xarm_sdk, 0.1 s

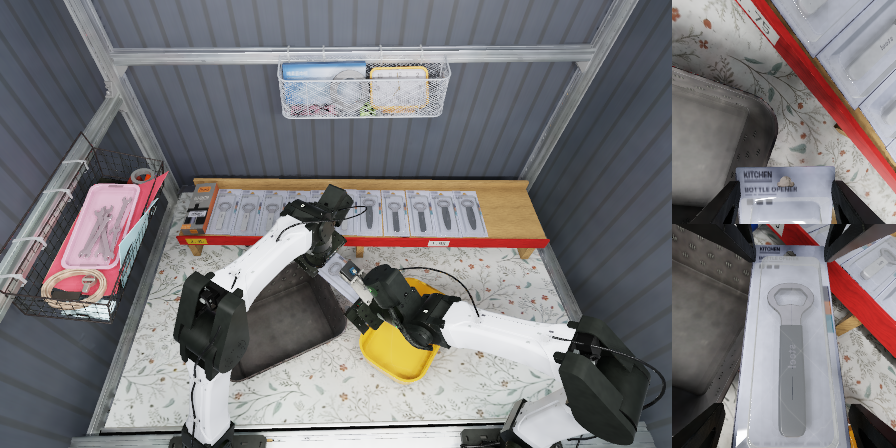R 298 -10 131, 62 38 -69, 68 -69 24, 88. L 394 86 147, 34 0 -94, 68 -69 24, 67. Camera -107 54 902, 62 -1 -78, -2 -100 -1
right.set_servo_cartesian([298.4, -10.2, 130.7, 160.8, -43.2, 58.2])
right.set_gripper_position(806)
left.set_servo_cartesian([393.8, 86.2, 147.0, 165.5, -13.3, 48.0])
left.set_gripper_position(615)

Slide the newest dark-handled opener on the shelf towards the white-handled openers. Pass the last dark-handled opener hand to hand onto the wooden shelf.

right.set_servo_cartesian([306.5, -2.5, 136.6, 161.1, -44.5, 58.3])
right.set_gripper_position(811)
left.set_servo_cartesian([393.1, 86.6, 146.0, 165.6, -13.2, 47.8])
left.set_gripper_position(494)
